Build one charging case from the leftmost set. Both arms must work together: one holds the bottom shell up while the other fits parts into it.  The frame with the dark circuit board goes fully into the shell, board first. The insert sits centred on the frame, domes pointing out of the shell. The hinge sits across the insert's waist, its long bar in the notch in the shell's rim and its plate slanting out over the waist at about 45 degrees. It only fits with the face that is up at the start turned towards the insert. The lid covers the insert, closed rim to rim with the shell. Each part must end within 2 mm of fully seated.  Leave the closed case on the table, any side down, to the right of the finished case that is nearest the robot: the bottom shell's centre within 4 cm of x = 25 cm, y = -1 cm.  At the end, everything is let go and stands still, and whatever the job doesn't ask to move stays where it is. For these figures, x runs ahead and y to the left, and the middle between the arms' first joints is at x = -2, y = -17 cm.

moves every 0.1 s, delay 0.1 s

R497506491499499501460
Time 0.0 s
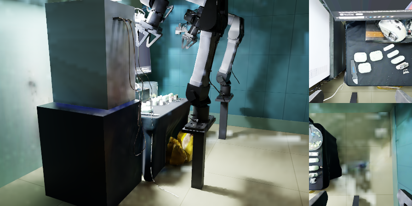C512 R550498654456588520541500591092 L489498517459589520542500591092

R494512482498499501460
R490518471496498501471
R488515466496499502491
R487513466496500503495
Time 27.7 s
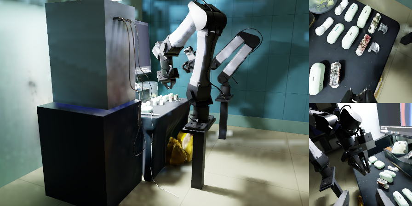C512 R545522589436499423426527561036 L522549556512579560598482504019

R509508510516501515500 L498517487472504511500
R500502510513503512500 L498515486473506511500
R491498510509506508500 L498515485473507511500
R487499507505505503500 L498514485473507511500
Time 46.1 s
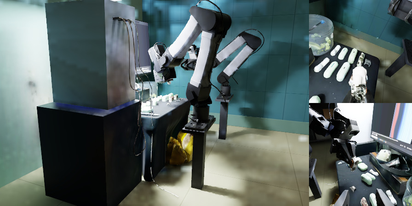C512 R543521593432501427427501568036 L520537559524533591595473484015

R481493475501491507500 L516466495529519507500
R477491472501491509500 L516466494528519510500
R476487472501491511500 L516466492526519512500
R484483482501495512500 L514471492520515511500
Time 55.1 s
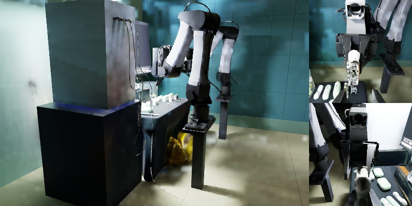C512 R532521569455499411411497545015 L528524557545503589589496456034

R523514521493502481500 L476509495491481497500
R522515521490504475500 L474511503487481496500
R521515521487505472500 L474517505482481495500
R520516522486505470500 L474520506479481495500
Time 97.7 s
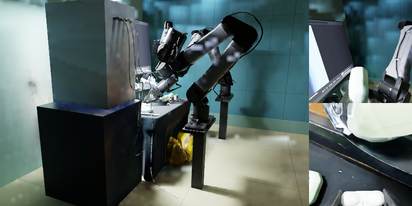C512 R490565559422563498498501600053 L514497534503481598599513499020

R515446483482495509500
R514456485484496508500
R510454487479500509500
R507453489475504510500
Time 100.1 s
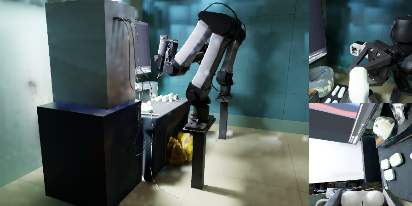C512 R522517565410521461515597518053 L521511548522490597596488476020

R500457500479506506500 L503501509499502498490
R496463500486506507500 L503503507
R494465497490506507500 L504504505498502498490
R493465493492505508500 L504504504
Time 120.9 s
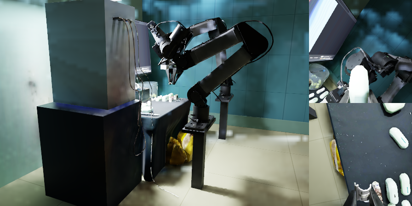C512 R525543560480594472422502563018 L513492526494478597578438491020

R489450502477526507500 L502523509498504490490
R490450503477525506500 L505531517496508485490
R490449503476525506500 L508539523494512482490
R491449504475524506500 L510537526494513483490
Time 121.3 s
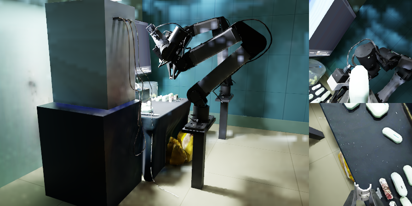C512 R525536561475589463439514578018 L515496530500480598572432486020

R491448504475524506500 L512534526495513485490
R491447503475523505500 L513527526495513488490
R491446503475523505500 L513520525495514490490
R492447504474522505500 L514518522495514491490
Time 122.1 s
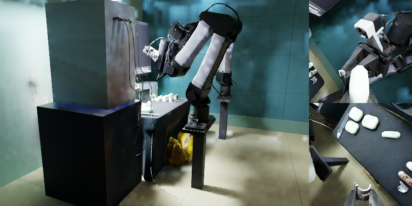C512 R527522563464577448474545585018 L520512546521491597545413482020

R495445506474519504500 L502491510503501501490
R488450502481516507500 L500496508501500499490
R483455499487513510500 L499501507499500497490
R481460499492510511500 L500502505498500497490
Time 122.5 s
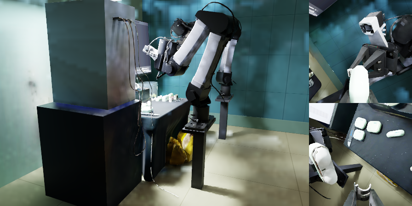C512 R527516563459571443491559580018 L519510549522490597545413480020

R481462497495507513500 L501503504498501497490
R481463494497505514500 L501503503498501498490
R481465494497504514500 L502503502
R483470498498504512500 L502503502
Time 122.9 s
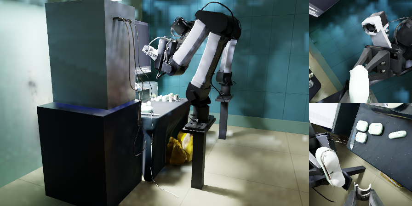C512 R526514562457570443494561579018 L519510550521490597544412481020

R486473501498504510500 L502503502
R489474502499504509500 L502502502
R491476502499503508500 L502502502
R492476502499503508500 L502503501
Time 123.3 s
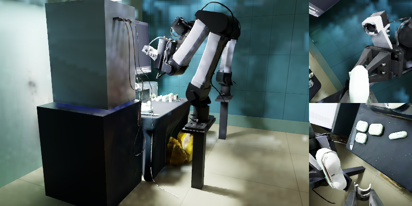C512 R525515561457570444494560580018 L519510550521490597544412481020

R492476503499503508500 L502503501
R491476503499503508500 L503503501
R491475503498503508500 L503503501
R490475503498503508500 L503503501
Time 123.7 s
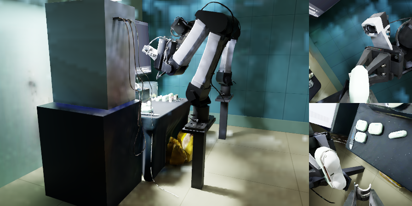C512 R526515561457571444494559580018 L519510550521490597544412481020

R491475503498503508500 L503503501
R490475503498503508500 L503503501
R491475503498503508500 L502503501
R491475503498503509500 L501502501
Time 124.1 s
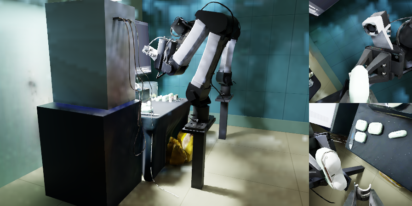C512 R526515561457571444494559580018 L519511550522490597543412482020

R491475503498504509500
R491475503498503509500
R491475503498503509500
R490474503498503509500
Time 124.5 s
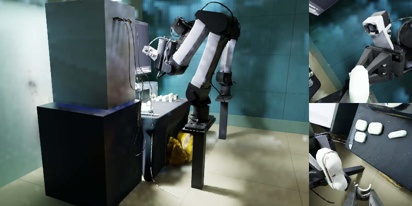C512 R526515561457571445494559580018 L519511550522490597543412482020

R491474503498503509500
R500500500500500500500 L500500500
hold
hold
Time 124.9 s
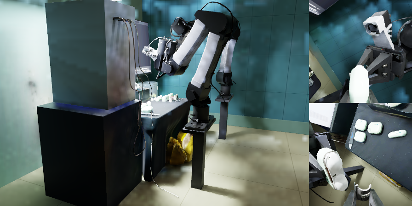C512 R526516561458572445495559581018 L519511550522491597542411482020

R498493502499501503500
R497489502499501504500
R497489502499501504500
R497488502499501504500
R497488502499501505500
R497488502499501505500
R497488502498501505500 L501501500
R497488502498501505500
R497488502498501505500
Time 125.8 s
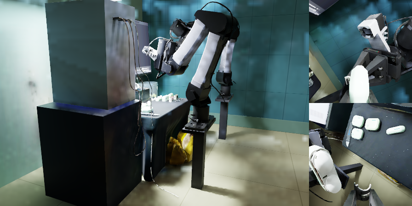C512 R526518561461574446496558582018 L519511550522491597543411482020

R496487501498501505500
R496487501498501505500
R496487501498501505500
R496487501498501505500
R496487501498501505500
R496487501498501505500
R496487501498501505500
R497488501499501505500
R497490500499501504500
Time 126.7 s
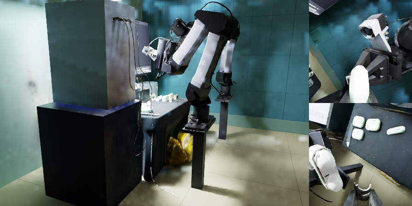C512 R526517561459573445495558581018 L519511550522491597543411482020

R497495500
R497498501
R497498501
R497498501
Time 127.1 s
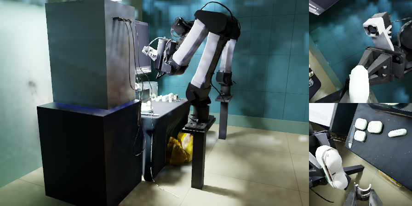C512 R526516561458572445494559581018 L519511550522491597543411482020

R497498501
R497498501
R497498501
R497498501
R497498501
R498498501
R498498500
R499498500
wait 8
R497492501499501502500
R492480502498502507500
R491474503497503509500
R493478502498502507500
R496486502499501504500
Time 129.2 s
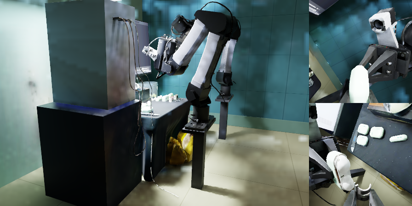C512 R525510561452568444492560580018 L519511550522491597543411482020

R497495502
R498500502
R498501502
R499501502
R499501502
R498501502
R498501502
R499501502
R499501502
R499501502
R499501502
R498501502
R499501502 L502500501
R499502501 L503500501500501500490
R500503499 L505500502
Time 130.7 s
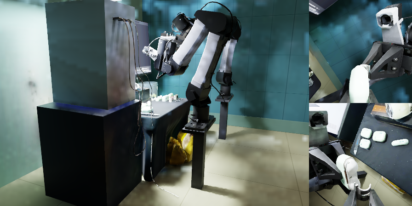C512 R524509561451567444491560579018 L520511550523491597543411481020

R501503497500499499500 L504500501500502500490
R502504495 L505500502
R503504493500498499500 L504500501500502500490
R502504494 L503500501
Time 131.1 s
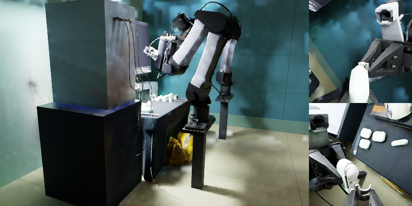C512 R524509561451567444491560580018 L522511551525491596542411480020

R502504494
R502504494
R502504494
R502504495
R502504495
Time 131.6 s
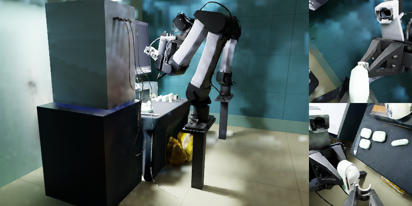C512 R524509561451567444491560579018 L522511551525491596542412480020

R501504496
R501504496
R501504496
R501504497
R501504497
R501504497
R501504497
R501504497
R501504497
R500504498
R500504499
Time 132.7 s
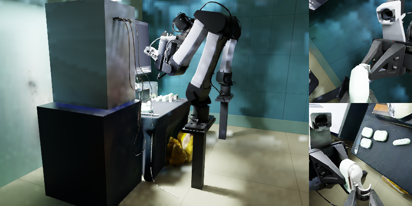C512 R525509560452567443490560579018 L522511551525491596542412480020

R500504500
R500505500
R499507498
R498509497501499498500
R499509498
R499510498501500497500
R499508499
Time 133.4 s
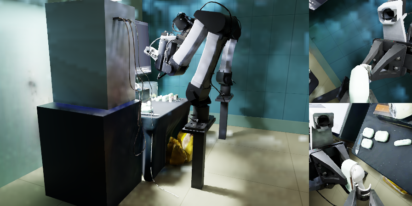C512 R525509559452566443490561579018 L522511551525491596542411480020

R500507499
R499507499
R499507500
R499507500
R499507500
R499507500
R499507500
R499506500
R500504500
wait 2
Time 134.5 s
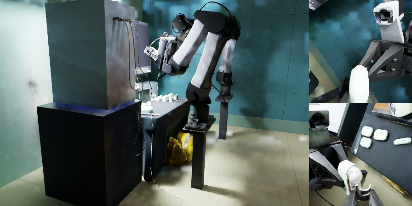C512 R524510559453568443491560579018 L522511551525491596542411480020

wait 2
R502501498500499500500 L502500501
R504501495 L503500501500501500490
R504501493500498500500 L504500501
R505502492500497500500 L505501501500502500490
R504503493 L507500502500503500490
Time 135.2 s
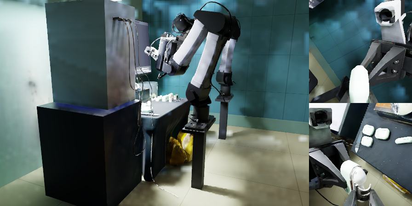C512 R525510557453568443490560580018 L523511551527491596542411480020

R504503492500497499500 L508501502500503500490
R503503494 L506501502
R501502495 L504501501
R501502495 L504501501
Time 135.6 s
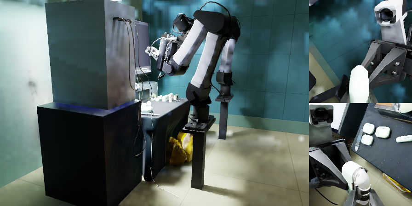C512 R526511556454568443489559580018 L524511552528491596541411479020

R501502495 L504501501
R501502495 L504501501
R501501495 L504501501
R501501495 L504500501
R501501495 L504501501
R501501495 L504500500
R501501495 L504500500
R501501496 L504500501
R501501498 L503500500
R501501498 L503500500
R501501498 L503500500
R501501498 L503500500
R500501498 L503500500
R501501498 L503500500
R500501498 L503500500
R501501498 L503500500
R501501498 L503500500
R501501498 L503500500
R500501498500499500515 L502500500
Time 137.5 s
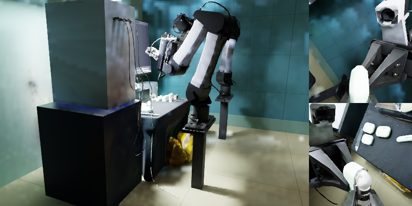C512 R526511556455569443489559580018 L524511552528491595540411479020

R500500498499499500515 L502500500
R500500497499499500509 L502499500
R499498500
R499498500
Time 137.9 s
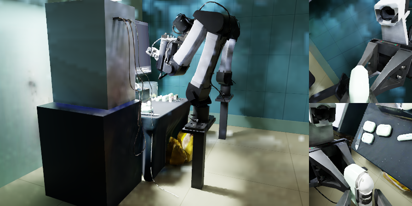C512 R526511555456569443489559580032 L525512552529491595541411479020

R499498500
R499498500
R499498500
R506497506498499500500
R514497511496497498500
R515495527498503499500
R514492542500509501500
R511489541502510503500
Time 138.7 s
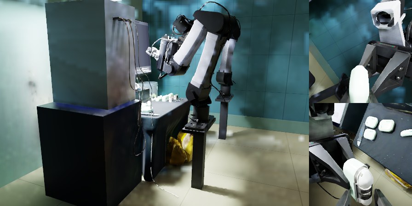C512 R528511558457568440490562578032 L525512552529491595541411479020

R514491544503511502500 L499500492500499501490
R516498548505513501500 L499501485500498502490
R516503549506513499500 L500503483500498502490
R511512538510507502500 L494502476501494505490
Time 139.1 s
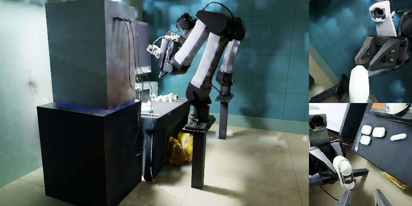C512 R531507568449565443494563577032 L526509549529489595545414476020

R505521526514501504500 L490498471502491507490
R504537518519494504500 L485491467504487510490
R502543515521490505500 L483488467504486511490
R499542513523487507500 L482489471503487510490
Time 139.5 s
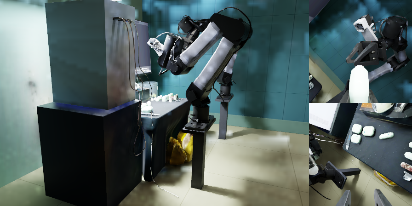C512 R533514571451570448489554583032 L523503539519485597561424476020

R496541512523485508500 L483490474502487509490
R488528507523484510500 L482488485503489505490
R481516504522483512500 L481485494504490501490
R480514503522482510500 L483488501503493497490
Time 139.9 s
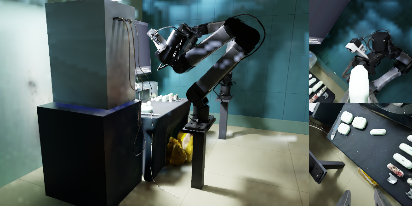C512 R531526571456577454473538589032 L519498532510482598572433481020

R481512505522481508500 L484489503503494496490
R482512505522481508500 L483495504502495493490
R484514506522480506500 L482501505500495490490
R485516506522479505500 L483501504500495491490
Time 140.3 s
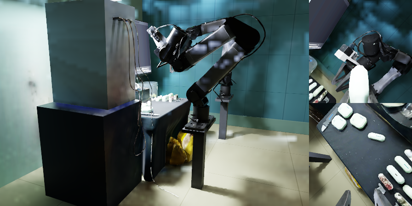C512 R524530569460581458453521586032 L517496533508481598572433481020

R485516506522479504500 L486500503500496492490
R486517506522478504500 L487500503500496493490
R487517506522478503500 L488500503500497493490
R487517507522478502500 L488500503500497493490
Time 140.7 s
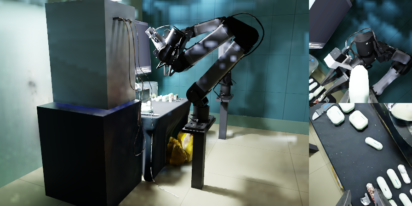C512 R518535567463585463437507578032 L516497533507481598571432482020

R487517507522477502500 L488500503500497493490
R488518508521477501500 L489499503500497493490
R490519508521476500500 L489498502500497494490
R491519509521476499500 L490499502500497494490
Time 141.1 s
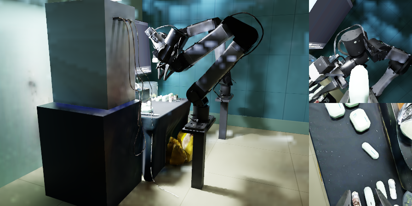C512 R510540564467589469420492559032 L515496533506481598571432482020

R491518508521476499500 L491501502500497494490
R492518509521476498500 L491502502500497494490
R492519509520475497500 L492501502500498494490
R493520510520475496500 L492502502500498494490
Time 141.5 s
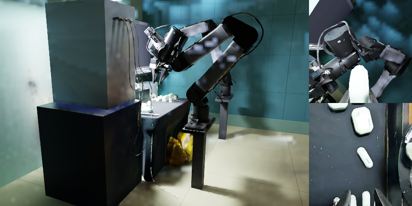C512 R504544562471592473410483540032 L515496533505480598571432482020

R494520511520475495500 L493502502499498494490
R496520511520475495500 L493501501500498495490
R498520510520475494500 L494501501500498495490
R502523510518479493500 L494500501500498496490
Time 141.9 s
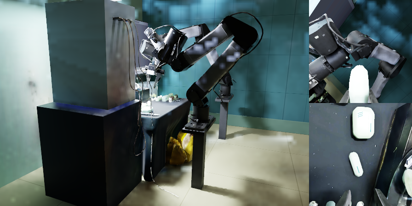C512 R496550559475594479403477512032 L515497533505481598570431483020

R506526510517484492500 L494500501500498496490
R512521513514490492500 L494500501500498496490
R513519513512494492500 L494500501500498496490
R512516512511496493500 L494500501500498496490
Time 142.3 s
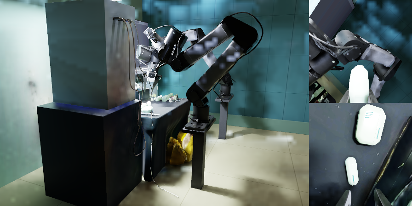C512 R495556557479597484402479498032 L515497533505481598570431483020

R509516511510498494500 L495500501500499496490
R510517511510498493500 L496500501500499497490
R511513513509499493500 L497500501
R508510514508499495500 L498501501
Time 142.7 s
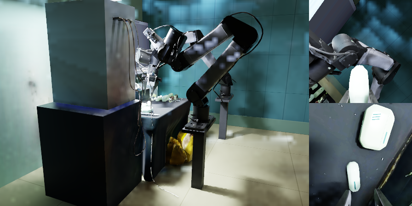C512 R494560556481597486402480495032 L514496533503480598569429484020

R507508513508500496500
R506509512508500496500
R504510510507500497500
R505510511507500497500
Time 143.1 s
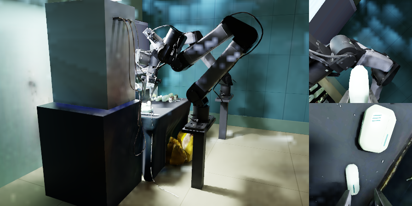C512 R494561555481597487402480495032 L514496534503480598569429484020

R505507513507500497500
R506506514507500496500
R506506514506500496500
R507506514506500496500
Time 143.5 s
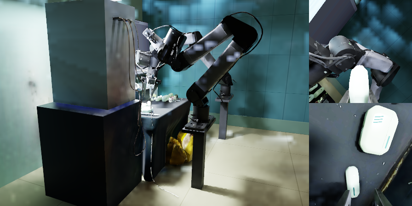C512 R494561555481597487402480495032 L513497534503481598568429484020

R507505514506500496500
R508506514507500496500
R508505514506500496500
R508506514506500496500
R508506514506500496500
R508506514507500496500
R508506514506500496500
R508506514506500496500
R508506514506500496500
R508506514506500496500
R508506514506500496500
R507505513506500496500
R506505512505501497500
